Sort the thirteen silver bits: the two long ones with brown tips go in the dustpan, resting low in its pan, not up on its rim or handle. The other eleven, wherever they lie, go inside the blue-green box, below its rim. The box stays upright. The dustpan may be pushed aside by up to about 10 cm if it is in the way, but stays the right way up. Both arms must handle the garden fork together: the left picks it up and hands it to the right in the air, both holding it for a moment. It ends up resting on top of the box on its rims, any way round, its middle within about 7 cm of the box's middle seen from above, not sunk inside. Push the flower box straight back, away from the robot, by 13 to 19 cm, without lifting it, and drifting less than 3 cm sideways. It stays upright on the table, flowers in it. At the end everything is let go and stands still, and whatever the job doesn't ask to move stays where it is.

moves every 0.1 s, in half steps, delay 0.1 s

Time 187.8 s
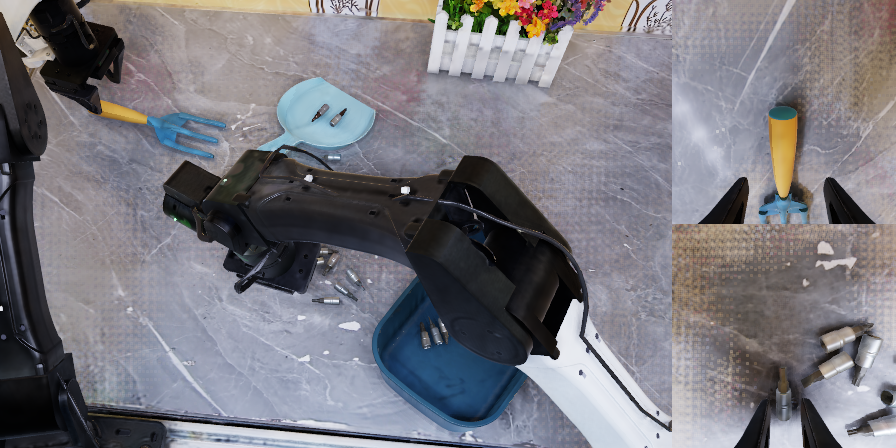C559 R481680340510597523594498467022 L410669409503599511531489594055

R496496502
R496496500
R496496502
R496496502
R496496502
R498496502
R496496500
R498496500
R498496500
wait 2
R498496500500500502477
R498496500500500502477
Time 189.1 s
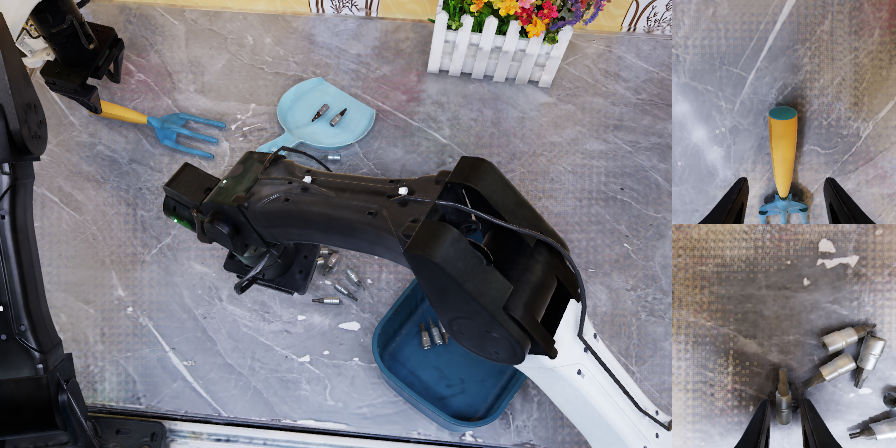C559 R480681340510597523594498467015 L410669409503599511531489594055

R500496500500500502491
R500498500500500500491
R500498500500500500491
R496462502503500506491
R492426505505500510491
R492392503507496513491
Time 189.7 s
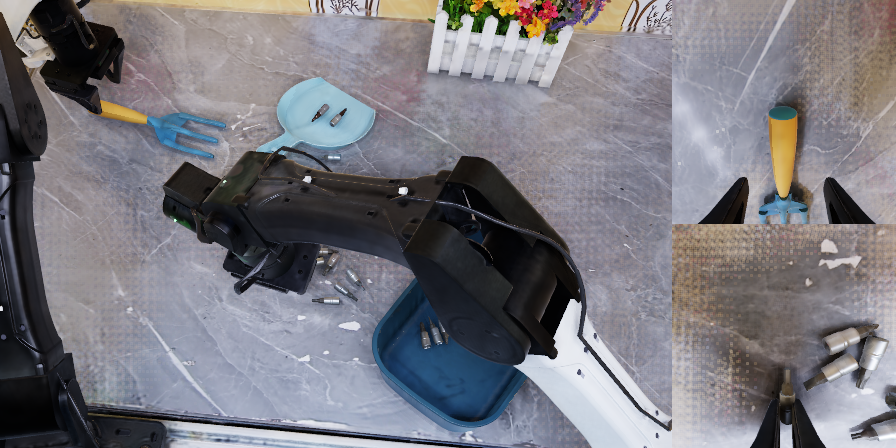C559 R480681340510597524594498467009 L410669409503599511531489594055

R494360503507494515491
R515366491505490512491
R534388479503486506491
R561424462498484500491
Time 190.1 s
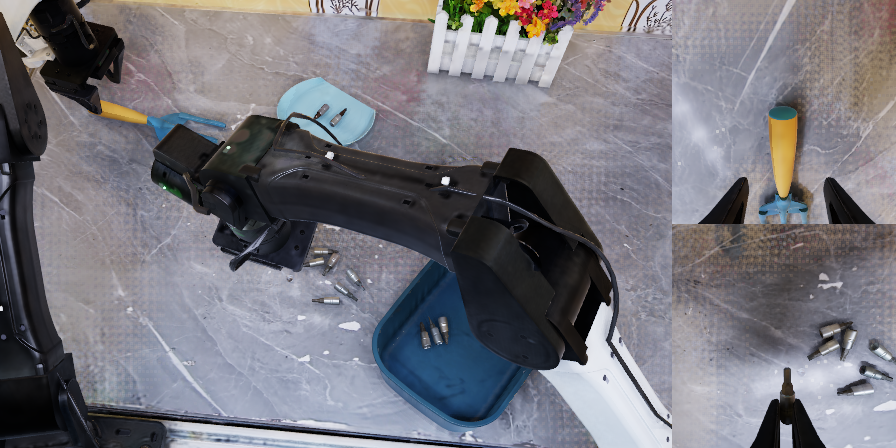C559 R479663341502596528595507470009 L410669409503599511531489594055

R576454453495482494491
R580466450495482494491
R570466455498482498491
R564462458498482502491
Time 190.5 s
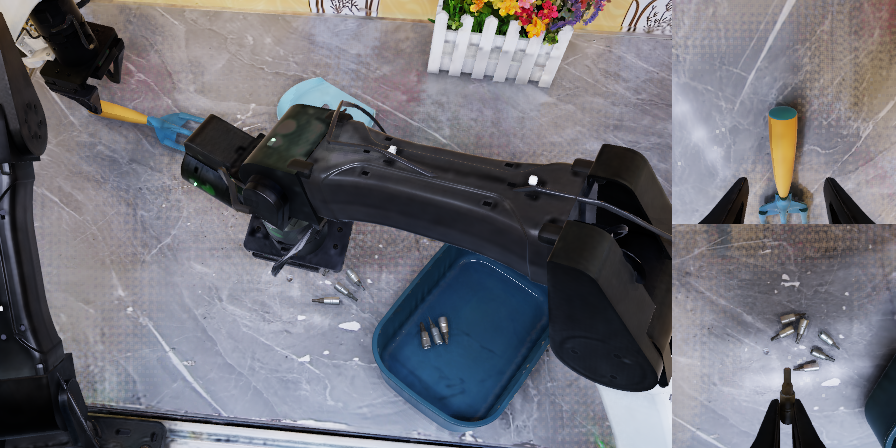C559 R490655334503596528597504477009 L410669409503599511531489594055

R562460458500482504491
R562462458500480504491
R564464458498480504491
R562466456498480504491
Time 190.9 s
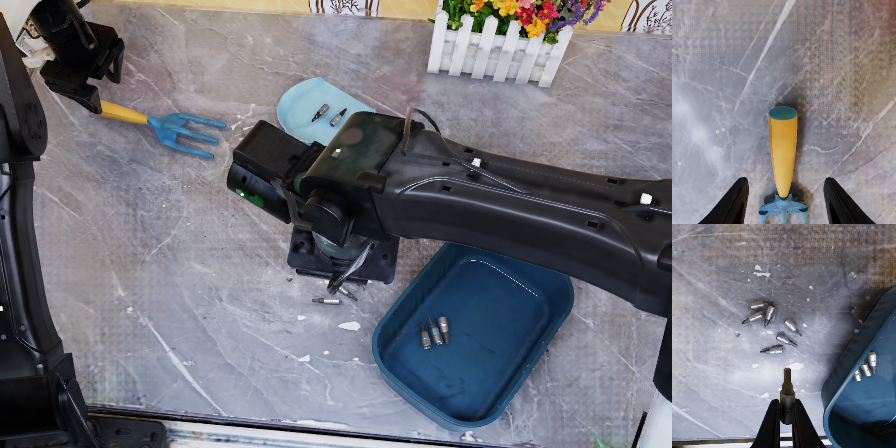C559 R501649327500596528599504485009 L410669409503599511531489594055

R564468456498482502491
R566470454498482500491
R568472453498482500491
R572482451496480498491
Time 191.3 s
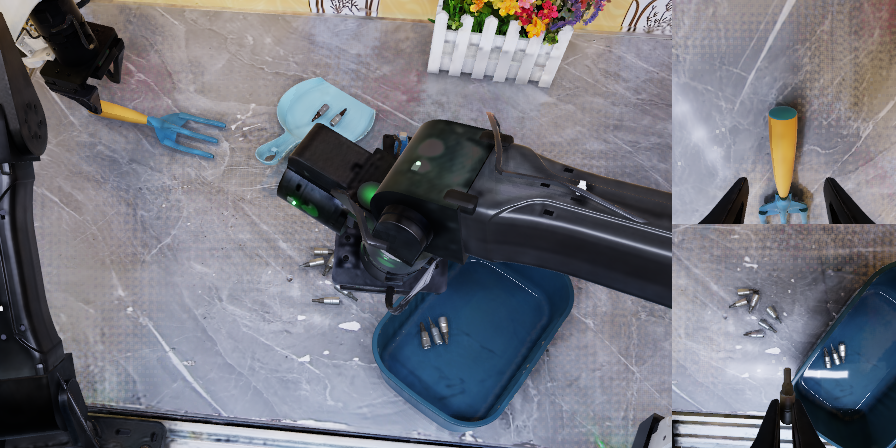C559 R510643321496595530600506494009 L410669409503599511531489594055

R576494449496480498491
R558528458496480496491
R541558468496480496491
R519582484496480496491
